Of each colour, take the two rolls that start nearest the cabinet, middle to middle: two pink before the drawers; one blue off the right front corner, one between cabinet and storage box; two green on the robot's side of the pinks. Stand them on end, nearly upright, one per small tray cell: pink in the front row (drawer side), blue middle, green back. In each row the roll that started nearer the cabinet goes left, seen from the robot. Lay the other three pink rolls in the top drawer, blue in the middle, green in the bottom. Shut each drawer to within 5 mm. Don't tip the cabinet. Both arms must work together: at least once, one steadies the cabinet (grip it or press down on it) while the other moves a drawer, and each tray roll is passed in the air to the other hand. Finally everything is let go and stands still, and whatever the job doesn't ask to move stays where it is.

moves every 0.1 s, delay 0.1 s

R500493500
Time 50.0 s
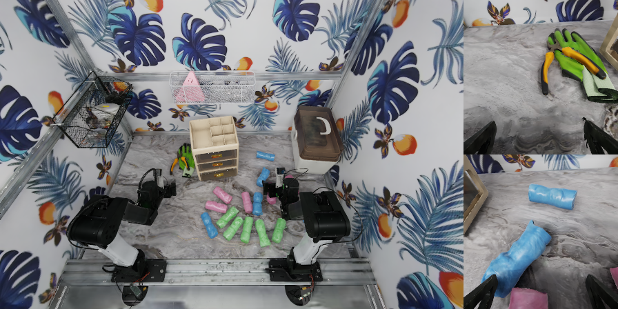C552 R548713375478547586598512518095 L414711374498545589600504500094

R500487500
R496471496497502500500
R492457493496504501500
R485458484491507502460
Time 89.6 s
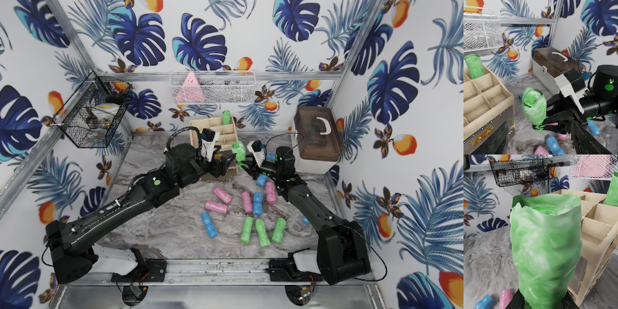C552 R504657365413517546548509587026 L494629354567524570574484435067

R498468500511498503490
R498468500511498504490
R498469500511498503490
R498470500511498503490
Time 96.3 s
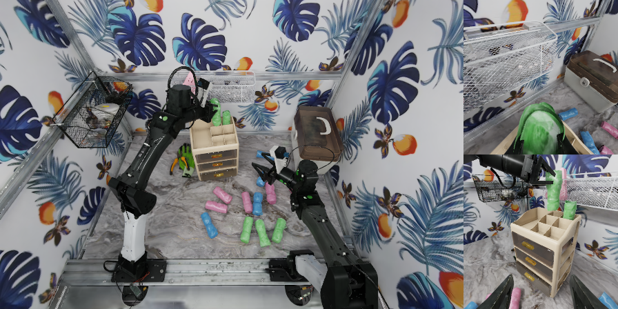C552 R522648360424504565565501576061 L483625412560533573579493439025

R502502503 L498501514507499502490
R502502503 L499503515506499502490
R502502503 L499504515506498503490
R502502503 L500507513504498503490
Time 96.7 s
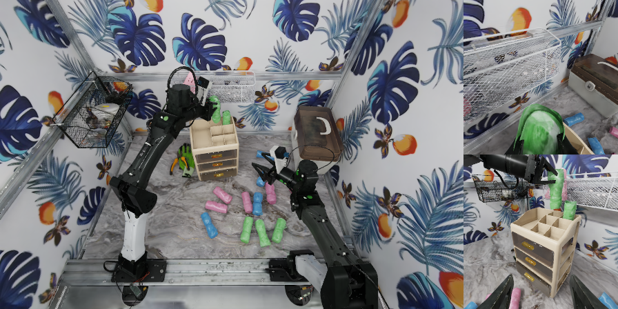C552 R522648360424504565565501576061 L482624415559529575579497439025

R502502503 L500505510503499502490
R501502502 L500502507503499501490
R501502502 L500498505503500501490
R501502501 L499498505
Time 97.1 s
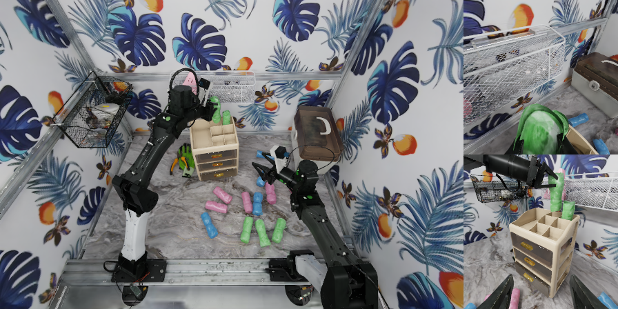C552 R522648360425504566566501575061 L482626416558529576580498439025

R501502501 L499499504
R500502501 L499501504
R500502501 L500502503
R500502501 L500502503
R500502501 L500502503
R500502501 L500502503
L500502503
R500502501 L500502503
R500502501 L500502503
R500502501 L500502503
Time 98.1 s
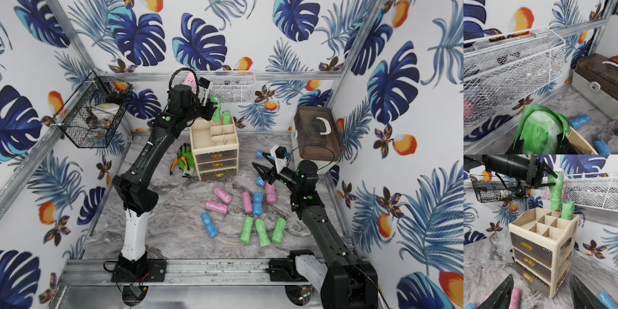C552 R523648360425504566566501575061 L482625417558529576579499439025

L500502503
L500502503
L500503502
L500501501
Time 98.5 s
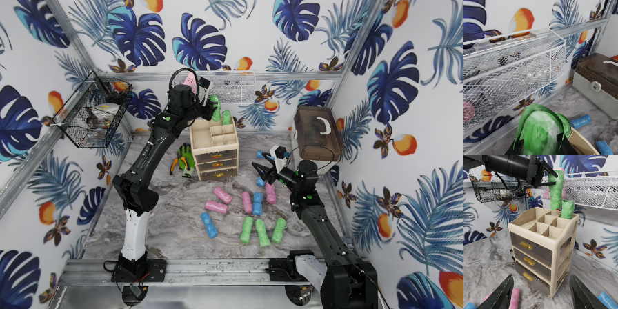C552 R523648360425504566566501575061 L482626417558529576579500439025

hold
hold
R502505503499500497500 L499501499
R503509505498499495500 L498503498
R508520514495498488500 L496508497
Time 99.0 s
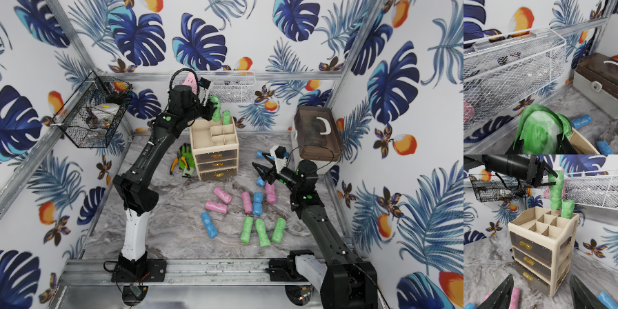C552 R523650361426506567567502574061 L482628418558529576579500439025

R512526520494496482500 L494506493
R514526524494494478500 L493495490502500499490
R514528523494492476500 L495481488505500498490
R508522513495492481500 L496472489506500498490
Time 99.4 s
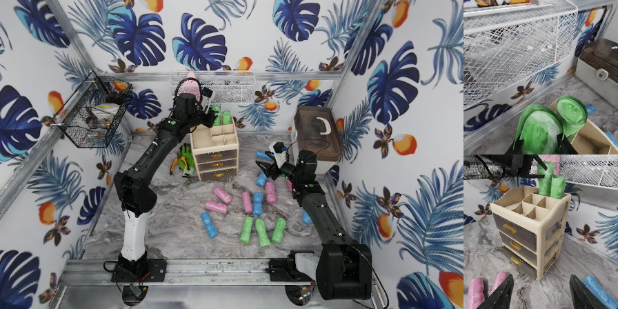C552 R529658371429524566567496574061 L482639419557536574580498440025

R508523512495492481500 L498478490505500499490
R510525514494492480500 L498487491503500500490
R510519514495493483500 L498490491
R513522516494494481500 L499496491501501500490
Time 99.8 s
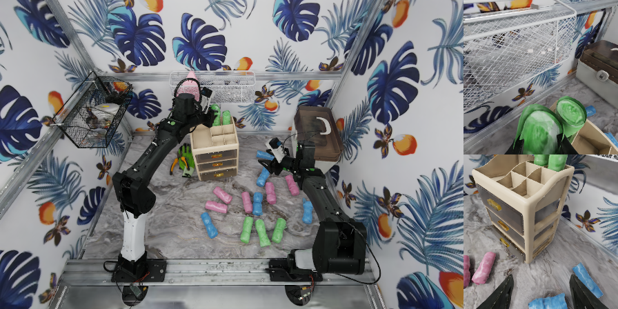C552 R532666378431541560561489578061 L481640419557535575580499440025

R515525516493493480500 L500498491501501501490
R513518514495494483500 L500493491
R515522515493494482500 L501494491502501501490
R515525515492494480500 L501497492502500501490
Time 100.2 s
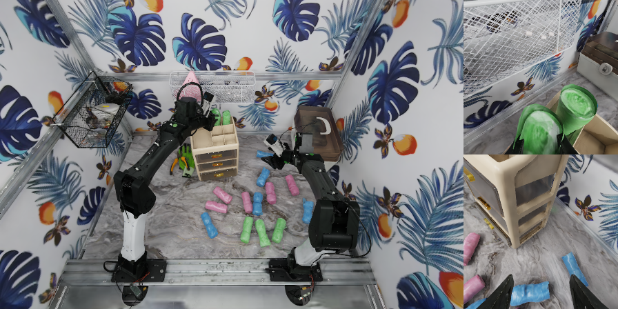C552 R537673385437556554556484581061 L482645419556538573580500439025

R513519515494494483500 L500495492
R514523515492494482500 L499497492501500501490
R515525515491494480500 L499501492
R512519513492494483500 L499501492498500501490
